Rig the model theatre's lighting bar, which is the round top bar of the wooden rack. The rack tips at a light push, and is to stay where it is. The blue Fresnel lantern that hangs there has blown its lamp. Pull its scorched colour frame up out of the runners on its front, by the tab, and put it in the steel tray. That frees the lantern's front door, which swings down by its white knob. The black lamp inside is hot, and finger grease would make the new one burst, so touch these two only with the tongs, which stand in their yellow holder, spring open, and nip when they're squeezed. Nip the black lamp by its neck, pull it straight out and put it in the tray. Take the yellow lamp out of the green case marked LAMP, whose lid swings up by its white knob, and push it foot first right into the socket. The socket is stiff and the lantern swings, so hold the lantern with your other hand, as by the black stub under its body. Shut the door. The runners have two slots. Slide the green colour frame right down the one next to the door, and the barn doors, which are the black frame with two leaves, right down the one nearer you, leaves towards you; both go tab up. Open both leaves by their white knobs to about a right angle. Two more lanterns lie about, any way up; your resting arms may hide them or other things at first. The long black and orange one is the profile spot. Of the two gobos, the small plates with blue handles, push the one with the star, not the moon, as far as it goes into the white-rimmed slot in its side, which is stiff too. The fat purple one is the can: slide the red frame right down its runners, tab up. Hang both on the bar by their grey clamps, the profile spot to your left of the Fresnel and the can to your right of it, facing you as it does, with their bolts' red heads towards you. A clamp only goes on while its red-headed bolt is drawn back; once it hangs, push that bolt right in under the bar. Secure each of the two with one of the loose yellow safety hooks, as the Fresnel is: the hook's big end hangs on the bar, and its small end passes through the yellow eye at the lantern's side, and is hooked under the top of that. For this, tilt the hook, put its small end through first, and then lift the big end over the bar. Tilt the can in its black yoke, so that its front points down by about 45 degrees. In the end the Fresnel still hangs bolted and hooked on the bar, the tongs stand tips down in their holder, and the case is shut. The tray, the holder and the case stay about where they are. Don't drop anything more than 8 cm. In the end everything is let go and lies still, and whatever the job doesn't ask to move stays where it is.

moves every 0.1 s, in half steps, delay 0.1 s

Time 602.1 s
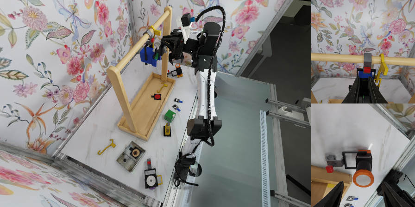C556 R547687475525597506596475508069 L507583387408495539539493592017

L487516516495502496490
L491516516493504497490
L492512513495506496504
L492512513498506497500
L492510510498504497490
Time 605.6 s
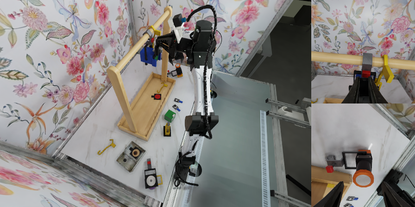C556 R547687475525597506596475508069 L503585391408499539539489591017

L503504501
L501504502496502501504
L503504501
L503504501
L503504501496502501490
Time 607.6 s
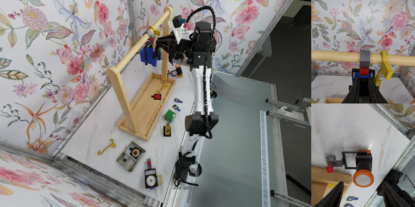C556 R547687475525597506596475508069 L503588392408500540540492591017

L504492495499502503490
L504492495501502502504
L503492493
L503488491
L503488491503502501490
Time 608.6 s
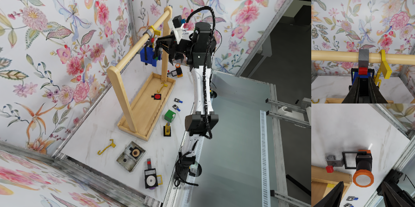C556 R547687475525597506596475508069 L503588393409500540540493591017

L502488489
L502488489503500501504
L503488491
L502488492
L501492494503500501490
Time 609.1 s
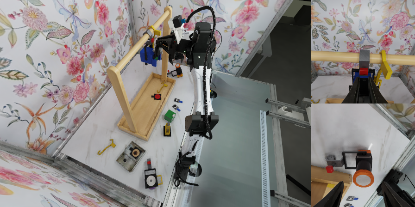C556 R547687475525597506596475508069 L503587392409499540540493591017

L499494496
L502494496503500501504
L501496497
hold
L500500500500500500490
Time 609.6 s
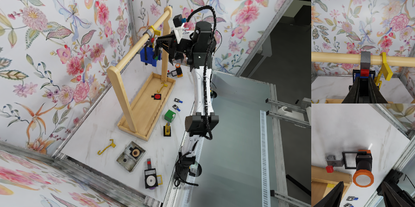C556 R547687475525597506596475508069 L503586392409499540540492591017

hold
L503502501500500500504
hold
hold
L500502500499500498490
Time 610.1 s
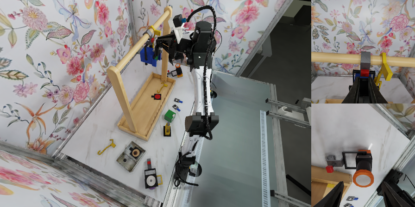C556 R547687475525597506596475508069 L503586392409499540540492591017

hold
L500502500499500498504
hold
hold
L501502502500500500490
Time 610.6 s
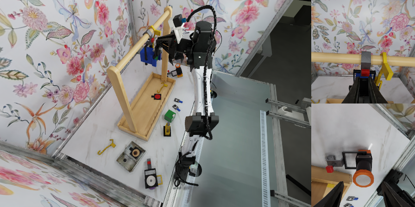C556 R547687475525597506596475508069 L503586391409499540540492591017

L501504504
L501506504498500501504
L499506506
L499506506
L501506504500500500490
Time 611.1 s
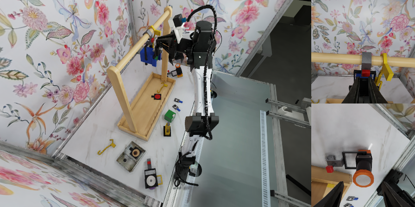C556 R547687475525597506596475508069 L503586391409499540540492591017

L501506504
L501504504500500500504
L501504504
L501504504
L499504506498500501490
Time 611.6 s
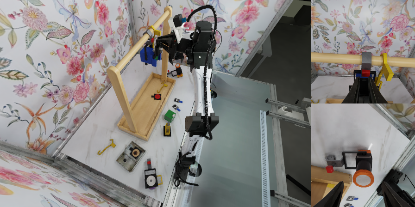C556 R547687475525597506596475508069 L503586391409499540540492591017

L499506506
L501504504500500500504
L501504504
L501506504
L501506504500500500490
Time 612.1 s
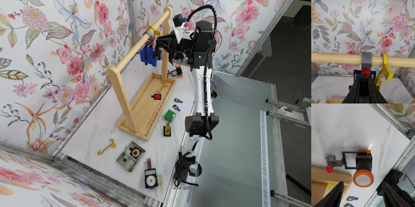C556 R547687475525597506596475508069 L503586391409499540540492591017

L501506504
L499506506498500501504
L499506506
L501506504
L501504504
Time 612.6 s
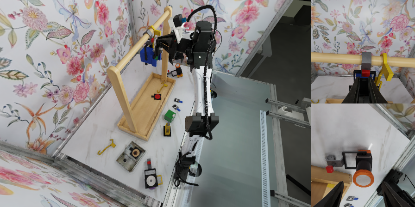C556 R547687475525597506596475508069 L503586391409499540540492591017

L501504504
L501504504500500500490
L501504504500500500504
L499504503
L499504503
L501504504500500500490
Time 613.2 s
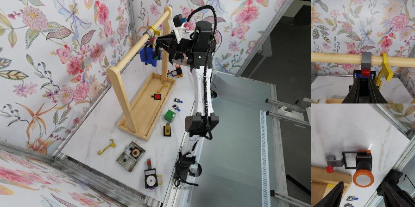C556 R547687475525597506596475508069 L503586391409499540540492591017

L501504504
L501504504500500500504
L499504503
L501504504
L499504503
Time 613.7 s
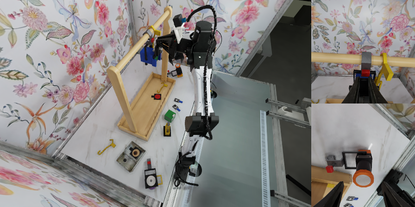C556 R547687475525597506596475508069 L503586391409499540540492591017

L501504504
L501504504
L500506507497502499500
L499510510496502501500
L501512512494502502500
L502514513493502500500
L502514513493502500500
L502514513494502502500
L502510513
L502510513
L501510512
L501508512
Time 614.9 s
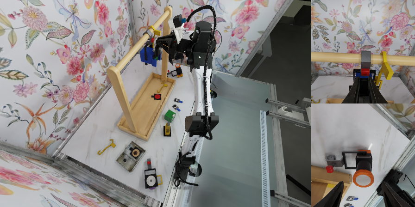C556 R547687475525597506596475508069 L503587391409499541541493591017

L501510512
L502508511
L502508511
L501508512
L499508510
L499508510
L502508511
L502508511
L502508511
L499508510
L499508510
L499508510
L501510509
L501510509
L501508509
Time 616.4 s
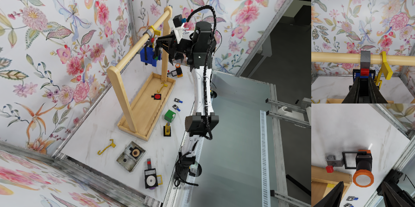C556 R547687475525597506596475508069 L503587392409499541541494591017

L500504507
L500504507
L500504507
L502504506
L502502506
L501502504
L501502504
L501502504
L501502504
L501502504
L501502504
L501502504
hold
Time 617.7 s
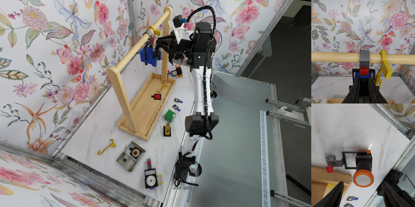C556 R547687475525597506596475508069 L503587392409500541541495591017

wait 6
L501504502
L501506502
L500508500
L500510500502500499500
L499508496
L500506493
